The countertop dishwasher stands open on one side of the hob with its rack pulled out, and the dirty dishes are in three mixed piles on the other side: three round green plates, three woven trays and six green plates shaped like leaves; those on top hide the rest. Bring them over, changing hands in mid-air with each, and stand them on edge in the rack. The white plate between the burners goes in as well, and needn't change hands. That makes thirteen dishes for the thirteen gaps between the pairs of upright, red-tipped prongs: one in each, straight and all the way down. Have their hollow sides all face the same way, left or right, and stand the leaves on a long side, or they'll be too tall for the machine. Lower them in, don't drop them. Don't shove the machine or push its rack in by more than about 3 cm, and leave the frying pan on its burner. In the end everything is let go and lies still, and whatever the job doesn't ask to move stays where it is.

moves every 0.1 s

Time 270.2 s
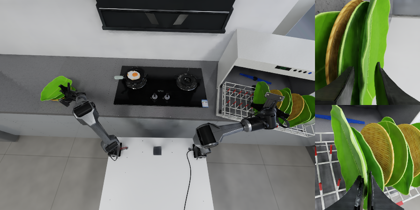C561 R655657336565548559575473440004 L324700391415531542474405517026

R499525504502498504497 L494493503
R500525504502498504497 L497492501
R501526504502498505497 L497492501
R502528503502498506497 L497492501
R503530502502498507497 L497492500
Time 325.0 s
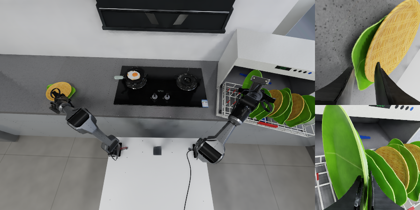C561 R636641350571543556569470434005 L332705379454566560444427538026

R508487497501502492496 L504490499504499499500
R508487497501502492496 L504490499504499499500
R508487497501502492496 L504490499503499499500
R508487497501502492496 L504490498503499499500
R508487498501502492496 L504490498503499499500
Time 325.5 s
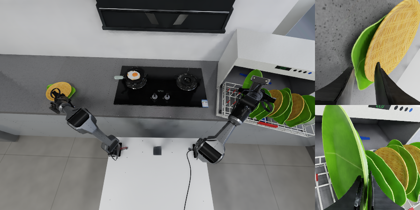C561 R637641350572541556569469434005 L332705379455566560444426538026

R507489498501502493496 L504490499504499499500
R505492498501502495496 L504490499504499499500
R504495498501502497496 L504490499503499499500
R503496499 L504490498503499499500
R503496499 L504490498503499499500
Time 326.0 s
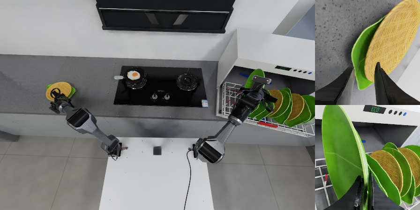C561 R638639349574539555567468433005 L332705379455566560444426538026

R503496499 L504490499504499499500
R503496499 L504490499504499499500
R502496499 L504490499503499499500
R502496499 L504490498503499499500
R502496499 L504490498503499499500
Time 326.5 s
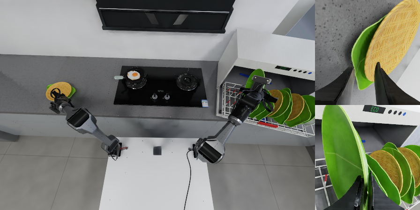C561 R638639349574539555567468433005 L332705379455566560444426538026

R502496499 L504490499504499499500
R503496499 L504490499504499499500
R503496499 L504490499503499499500
R502496499 L504490498503499499500
R502496500 L504490498503499499500
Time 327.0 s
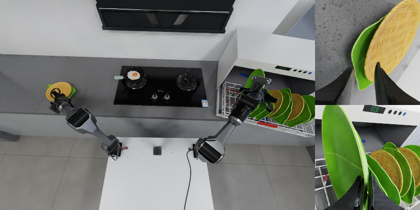C561 R638639349574539555567468433005 L332705379455566560444426538026

R502496499 L504490499504499499500
R502496499 L504490499504499499500
R503496499 L504490499503499499500
R503496499 L504490498503499499500
R502496499 L504490498503499499500
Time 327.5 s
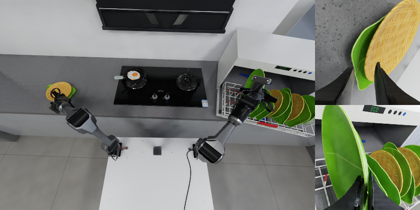C561 R638639349574539555567468433005 L332705379455566560444426538026

R502496500 L504490499504499499500
R502496499 L504490499504499499500
R503496499 L504490499503499499500
R503496499 L504490498503499499500
R502496499 L504490498503498498500
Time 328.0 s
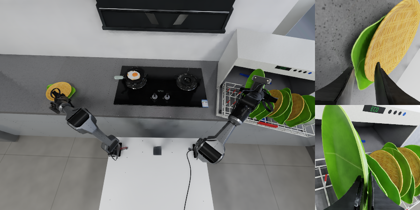C561 R638639349574539555567468433005 L332705379455566560444426538026

R502496500 L504490499504499498500
R502496500 L504490499504499499500
R502496500 L504489499504499499500
R502496499 L504490499503499499500
R502496499 L504490499503499499500
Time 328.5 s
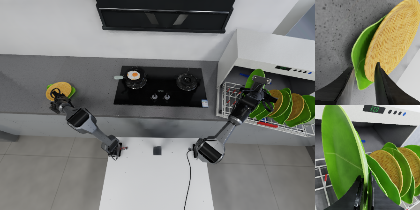C561 R638639349574539555567468433005 L332705379455566560444427538026

R503496499 L504490499503499499500
R503496499 L504490499504499499500
R502496499 L504490499504499499500
R502496499 L504490499504499499500
R502496499 L504490499503499499500
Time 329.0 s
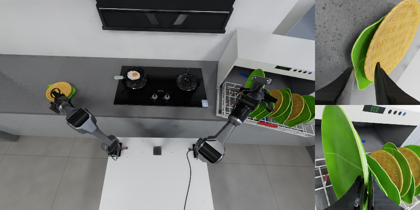C561 R638639349574539555567468433005 L332705379455566560444426538026

R502496499 L504490499503499499500
R502496499 L504490499503499499500
R503496499 L504490499504499499500
R503496499 L504490499504499499500
R502497499 L504490499504499499500
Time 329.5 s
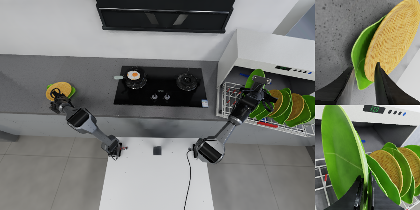C561 R638639349574539555567468433005 L332705379455566560444426538026

R502496500 L504490499503499499500
R502496500 L504490498503499499500
R502496499 L504490498503499499500
R502496499 L504490499503499499500
R503497499 L504490499504499499500
R503496499 L504490499504499499500
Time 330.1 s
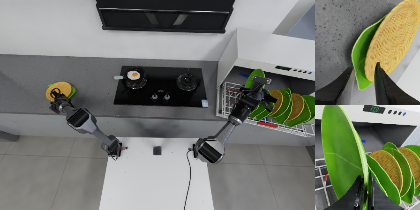C561 R638639349574539555567468433005 L332705379455566560444426538026

R502496499 L504490499503499499500
R502496500 L504490498503499499500
R502496499 L504490498503499499500
R503496499 L504490499504499499500
R503496499 L504490499504499499500
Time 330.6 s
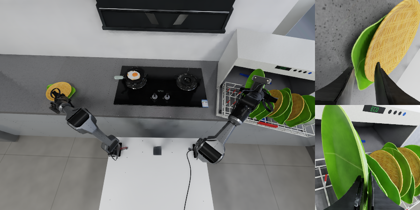C561 R638639349574539555567468433005 L332705379455566560444426538026

R502496499 L504490499503499499500
R502496500 L504490498503499499500
R502496500 L504490498503499499500
R502496499 L504490499504499499500
R502496499 L504490499504499499500
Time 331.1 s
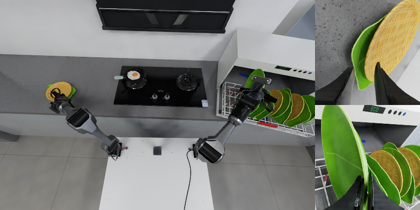C561 R638639349574539555567468433005 L332705379455566560444426538026

R502496499 L504490499503499499500
R502496499 L504490498503499499500
R502497499 L504490498503499499500
R502496499 L504490499504499499500
R502496499 L504490499504499499500
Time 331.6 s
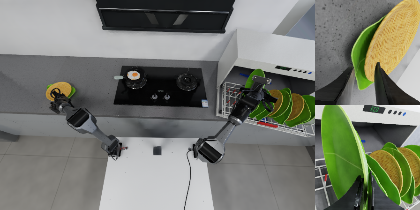C561 R638639349574539555567468433005 L332705379455566560444426538026

R504505499499502497496 L496492499501503501500
R505513498498503497496 L489493499498508503500
R506519498497504497496 L483493499495511504500
R506519497497504497496 L482491500495513505500
R503516497498503497496 L489493503498510503500
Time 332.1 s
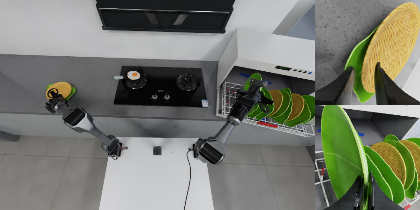C561 R639647349576542551564466432005 L326707379458568560452427549026

R501514498499502497496 L495495505500506501500
R499514499500501497496 L498495508502503500500
R499514499500501497496 L499493510504501500500
R500515499 L500495511504501499500
R501516499501500498496 L500497511504500499500
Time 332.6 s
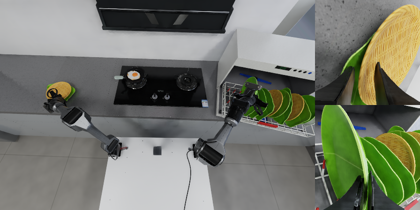C561 R639655350576542550564466431005 L322710381459568560456427552026

R504518499 L502495509504500499500
R505520499501500499496 L504493506504500499500
R506522499501500501496 L506492503503500498500
R507522498501501502496 L507492502503501498500
R507522498502500502496 L507491502503501498500
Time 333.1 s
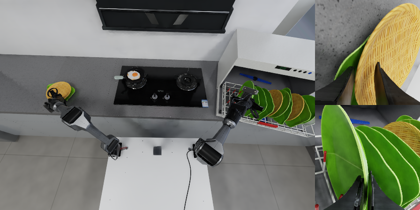C561 R640665350574544551565470431005 L321711383458568561456427552026

R507523499501500503496 L507491502503501498500
R506516500 L507492502503500497474
R504508500 L507492502503500498474
R502504500 L507490502503500498488
R501504500 L509492501503501497490
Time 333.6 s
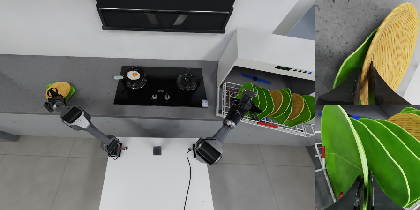C561 R641669350573544552566472430005 L320710383457567561457426552010

R501504500 L510493500503501496491
R501504499 L510494500503501496491
R501504499 L511491501503501496491
R501504499 L511487501503501496491
R501504499 L514480499505500497491
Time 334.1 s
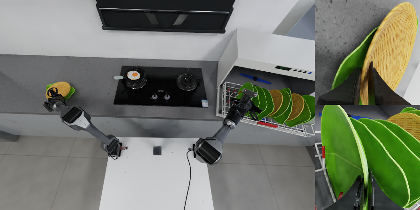C561 R641669350573544552566472430005 L320710384457567561458426552009

R501504500 L518473496506500498491
R501504499 L523465492508501500492
R501504499 L525461489508502502492
R501504499 L521465491507502502493
R501504499 L519466493507502502494
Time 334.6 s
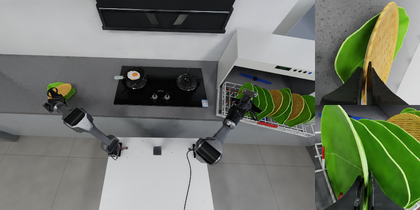C561 R642669350573544552566472430005 L325704381457564563459424550006

R501504499 L515463494508501503495
R501503499 L514460494509500504495
R500503499 L513460495509500504495
R500503499 L511463495508500503495
R500503499 L509468496507500502495
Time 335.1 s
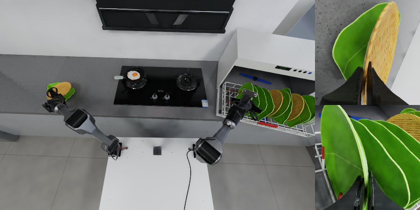C561 R642669350573544552566472430005 L328698379455561566462421547006

R500503499 L507473497507499501495
R500503499 L508476499506500501495
R500503499 L508480500505500500495
R500503499 L508483500505501500495
R500503499 L508485500504501500495
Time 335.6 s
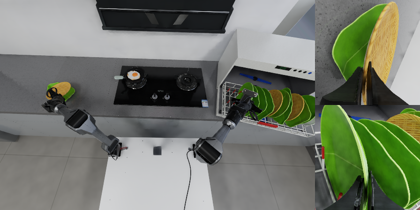C561 R642669350573544552566472430005 L328698378455561566462420547006

R500503499 L508488501503501499495
R500503499 L507486501504501499495
R500503499 L507485501504501499495
R500503499 L507485502505501499495
R500503499 L507484501505501499495
